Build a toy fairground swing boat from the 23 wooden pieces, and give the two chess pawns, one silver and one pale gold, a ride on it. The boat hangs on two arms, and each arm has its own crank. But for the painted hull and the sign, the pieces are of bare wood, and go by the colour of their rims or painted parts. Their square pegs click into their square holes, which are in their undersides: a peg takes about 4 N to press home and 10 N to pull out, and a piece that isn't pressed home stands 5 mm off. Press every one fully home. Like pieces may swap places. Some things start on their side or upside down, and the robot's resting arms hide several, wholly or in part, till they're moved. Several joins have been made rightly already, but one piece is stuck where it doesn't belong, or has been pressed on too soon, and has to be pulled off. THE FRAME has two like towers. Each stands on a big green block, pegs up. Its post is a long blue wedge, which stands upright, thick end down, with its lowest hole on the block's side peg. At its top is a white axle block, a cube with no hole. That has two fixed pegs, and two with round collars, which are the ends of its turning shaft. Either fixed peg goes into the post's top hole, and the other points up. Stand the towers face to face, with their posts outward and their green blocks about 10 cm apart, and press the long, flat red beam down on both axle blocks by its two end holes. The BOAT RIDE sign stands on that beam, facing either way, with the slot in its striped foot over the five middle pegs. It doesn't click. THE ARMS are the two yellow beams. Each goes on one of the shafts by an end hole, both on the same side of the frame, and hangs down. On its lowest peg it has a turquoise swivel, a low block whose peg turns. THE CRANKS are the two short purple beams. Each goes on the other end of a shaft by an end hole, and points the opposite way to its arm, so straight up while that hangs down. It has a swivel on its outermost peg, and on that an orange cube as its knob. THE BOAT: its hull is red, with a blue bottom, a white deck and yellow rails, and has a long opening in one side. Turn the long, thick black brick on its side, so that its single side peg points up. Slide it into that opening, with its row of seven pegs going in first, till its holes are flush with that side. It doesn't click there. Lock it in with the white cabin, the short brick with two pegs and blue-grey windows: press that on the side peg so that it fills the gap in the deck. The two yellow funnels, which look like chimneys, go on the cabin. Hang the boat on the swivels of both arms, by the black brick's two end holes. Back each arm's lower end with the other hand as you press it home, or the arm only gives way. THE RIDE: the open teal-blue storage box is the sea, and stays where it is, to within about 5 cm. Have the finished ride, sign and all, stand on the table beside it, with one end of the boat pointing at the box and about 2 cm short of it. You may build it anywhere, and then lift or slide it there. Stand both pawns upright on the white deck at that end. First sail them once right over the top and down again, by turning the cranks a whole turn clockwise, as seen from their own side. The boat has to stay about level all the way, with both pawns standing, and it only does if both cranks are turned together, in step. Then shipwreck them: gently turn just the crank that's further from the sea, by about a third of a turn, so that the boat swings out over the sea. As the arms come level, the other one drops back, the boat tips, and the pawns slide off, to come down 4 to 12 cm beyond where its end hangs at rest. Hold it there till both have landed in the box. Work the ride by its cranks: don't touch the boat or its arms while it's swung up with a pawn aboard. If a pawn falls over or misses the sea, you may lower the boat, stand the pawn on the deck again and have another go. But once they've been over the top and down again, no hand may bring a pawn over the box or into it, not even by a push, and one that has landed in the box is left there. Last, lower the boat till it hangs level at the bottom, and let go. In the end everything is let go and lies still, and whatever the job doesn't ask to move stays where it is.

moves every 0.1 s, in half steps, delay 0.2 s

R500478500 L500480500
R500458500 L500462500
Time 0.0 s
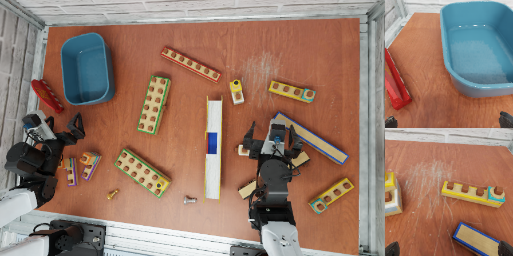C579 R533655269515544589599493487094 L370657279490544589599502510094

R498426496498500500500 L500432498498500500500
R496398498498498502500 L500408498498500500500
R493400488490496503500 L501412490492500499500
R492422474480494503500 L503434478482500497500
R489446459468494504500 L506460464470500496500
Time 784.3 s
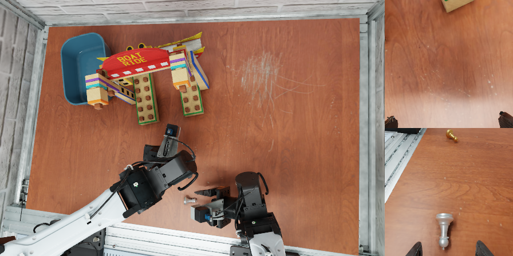C579 R478666212410544499498499600051 L462663249501593537597509477093

R496502496 L439502418469530518500
R496500496 L436502416469530518500
R496500496 L437504422471528518500
R496500496 L429504424469528518500
R496500496 L423504425467530518500
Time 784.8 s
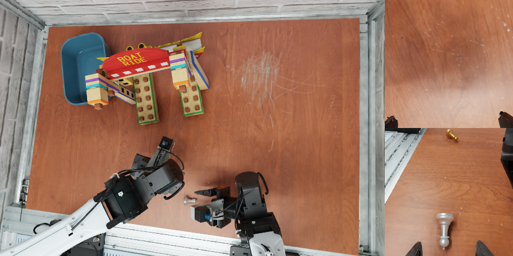C579 R478666212410544498498499600051 L453663237498597523592510462093

R496500496 L425504431469528518500
R496500496 L418502433469528518500
R496498496 L414500435467528518500
R496498496 L414502437469526518500
R496500496 L410500440469526518500
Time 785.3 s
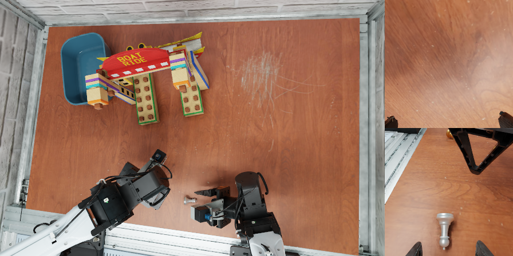C579 R478666212410544498498499600051 L442664227493599508584510447093

R496500496 L406500440467528520500
R496498496 L406498442467526520500
R496500496 L402498444467526520500
R496500496 L404498448469526518500
R496498496 L417498455473522516500
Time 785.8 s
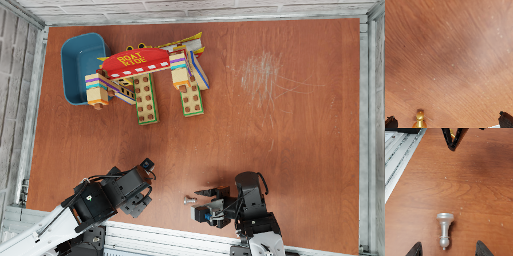C579 R478666212410544498498499600051 L428664220485599495575508435093

R496500496 L427496461475520514500
R496500498 L436496464477518512500
R496500498 L438496466479516511500
R496500496 L452494469481512511500
R496498498 L456494471483510509500
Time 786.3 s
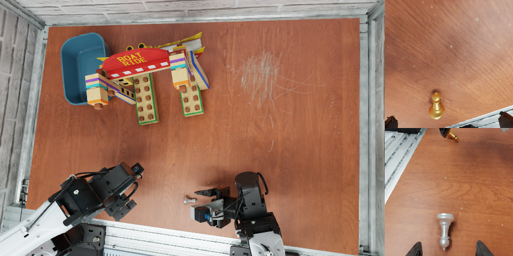C579 R478666212410544498498499600051 L416664216479597487568505427093

R496498498 L458496473485508509500
R496498498 L456496475485508509500
R496498498 L462496474487506511500
R496498498 L464496474487508511500
R496498498 L462496474487506509500
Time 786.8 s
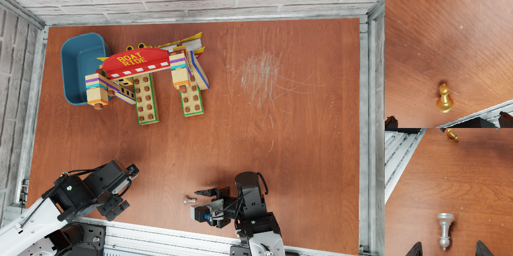C579 R478666212410544498498500600051 L412664216478596484565502424093

R496498498 L462496474487506509500
L462494476487504509500
L468494476489506511500
L470494476489504511500
L472494476489504511500
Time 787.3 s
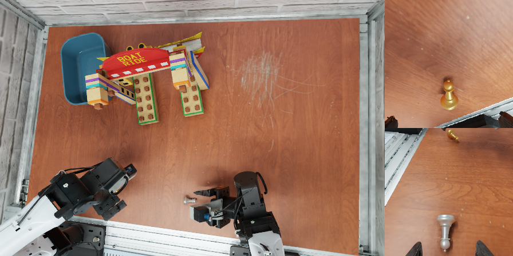C579 R478666212410544497497500600051 L410664216478596482564501423093

L474496476489504509500
L474496476489504509500
L476496475489502509500
L476496475491502509500
L476496475491502511500
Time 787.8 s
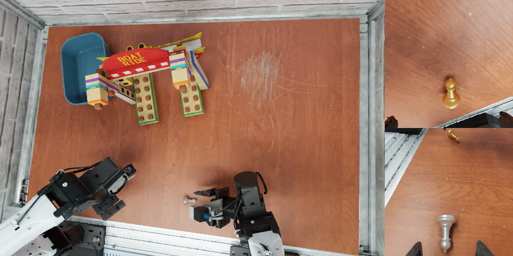C579 R478666212410544497497500600051 L409664216477596482563500423093

L476496475491502511500
L476496475491502509500
L476496473491502509500
L476496473489502509500
L476496475491502509500
L478496475491502509500
L478496475491502509500
L478496475491502509500
L478496475491502509500
L478496475491502509500
L480494477491502509500
L487496485492502507500
L491496491
L496498494
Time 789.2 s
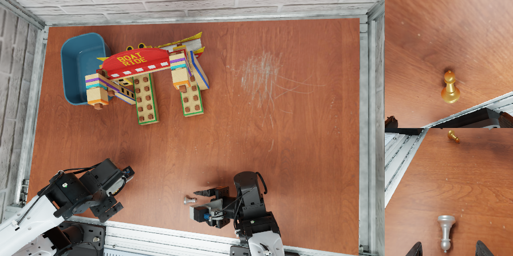C579 R478666212410544497497500600051 L407663214474594479563500422093

L498498496
hold
hold
R500502500 L498506496500498500460
R498504498 L496514494500494500460
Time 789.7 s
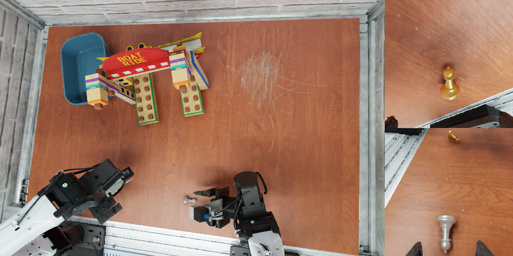C579 R478666212410544497497500600051 L406663213473594478563500422093

R494508498500502500500 L493528490500490500474
R492510497500504500500 L495540492500488500500
R492514497500506500500 L498542496502490498500
R494518494498508498500 L500542500504492498500
R494518496500508498500 L502538502502494498500
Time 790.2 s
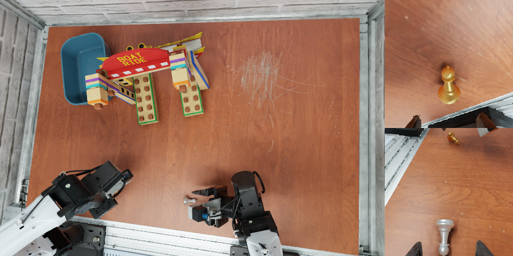C579 R476666212410543497496500600051 L404666211472593477564500423051

R492518501500508496500 L502534502502494498500
R490518503502508496500 L504528504502494498500
R488520505502508496500 L502524502502494498500
R488520503502508496500 L502520504
R486518505502508496500 L502518502
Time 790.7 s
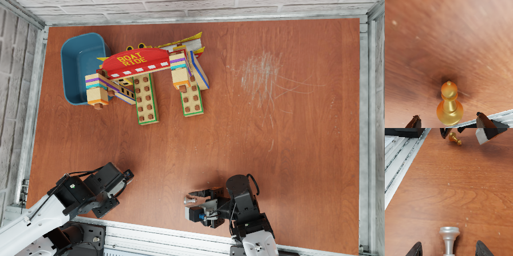C579 R473668211409542497497501600051 L403671210473594478565500424051

R486516507504508496500 L502516502
R487514509504508496500 L502514500
R493512508504508496500 L502512500
R495512508504508496500 L502512500
R494512506504508496500 L502512500
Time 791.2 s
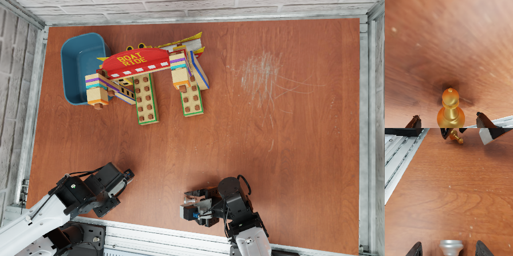C579 R469670210409542496497502600051 L403672210474594478565500424051

R494514504504508496500 L502510500
R496512504504508496500 L500510500
R500510506504508496500 L500510500
R502510506504508496500 L500510500
R504510504502508496500 L500510500
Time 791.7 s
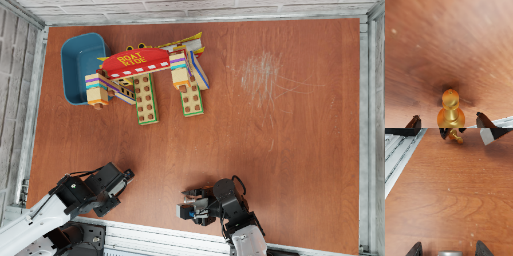C579 R467672210409542497497502600051 L403672211474594478565500424051

R504510502502506496500 L502510500
R506508502502506496500 L502508498
R506508502502506496500 L502506498
R506510502502506496500 L502504498
R506510502502506494500
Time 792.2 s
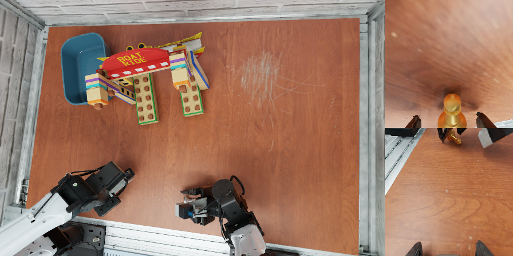C579 R466672211409542498498501600051 L403673211474594478566501425051

R508510501502506494500
R508508501502506496500
R508508501502506496500
R508508501502506496500
R508508501502506496500
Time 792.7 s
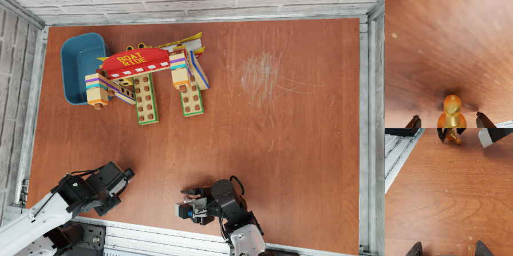C579 R466672211409542498499501600051 L403673211474594478566501425051

R508508499502506494500
R508508499502506494500
R508508499502506494500
R508508499502504496500
R510508499502504496500
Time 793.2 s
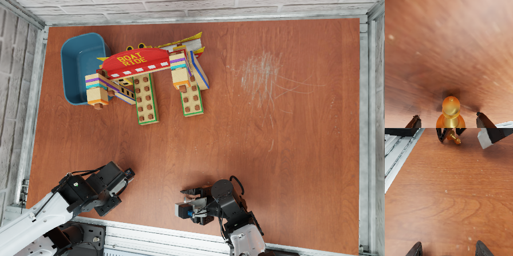C579 R466672211409542498499501600051 L403674210474594477567500425050

R508506501
R506506502
R506506502
R506506502
R508506501
R506506502
R506504502
R506504504
R506502504
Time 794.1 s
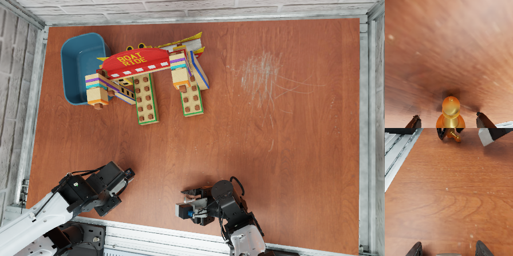C579 R466672211410543499499501600051 L403674210474594477567500425050

R506502502
R506504502
R506502502
R504502504
R504502504502504498460 L500500500500500500460
R504502504502504498460 L500500500500500500460
R504502504502504498467 L500500500500500500468
R504502502502502498477 L500500500500500500477
R504502502502502498477 L500500500500500500477
R504502502502502498477 L500500500500500500477
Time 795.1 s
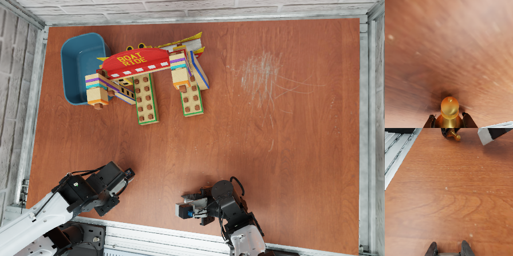C579 R466673211410543499500501600024 L403674210474594477567500425024

R504502502
R504502502
R504502502
R504502502
R504502502
R504502502
R504502502
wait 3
R502494500 L500484500
R502486500 L500470500
R500468500 L501448512505502492490
R500454500 L506426530513504479490
R500454504495502492490 L511430547524506466490
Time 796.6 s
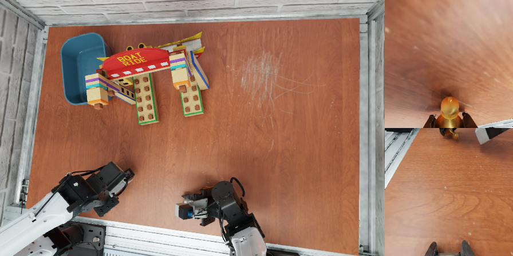C579 R467671211410544501501500600024 L403673210473593476567500425024

R501462510491506485490 L512446555527510460490
R501476518484510473490 L509466554527514458490
R503486520478514465490 L512478555527518456490
R507496520473516458490 L516484557529518454490
R509500519473518454490 L522484563533520450490
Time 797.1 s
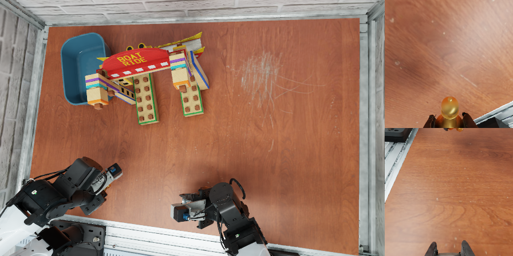C579 R467662214413549505505499600024 L403663218492599490566497425024

R511502521473520452490 L526484568537520448490
R513502521473522450490 L529484570539522447490
R515502521473524450490 L531484574541522447490
R515506521473524450490 L531482574543522447490
R517512521473524450490 L531480578547522447490
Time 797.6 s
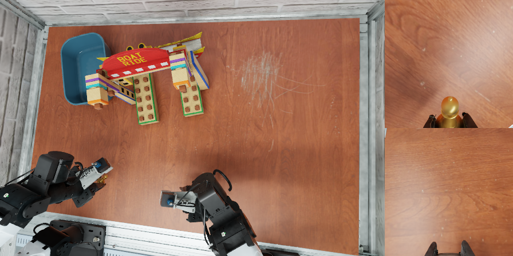C579 R468660220430571506516506599024 L402663226518598503562491422024

R517512521473524450490 L531478580549522447490
R515508521475524450490 L533478582551522445490
R515506521477524449490 L531478582551522445490
R515508521477524449490 L531482580549522447490
R517510521477526449490 L529480580551522447490
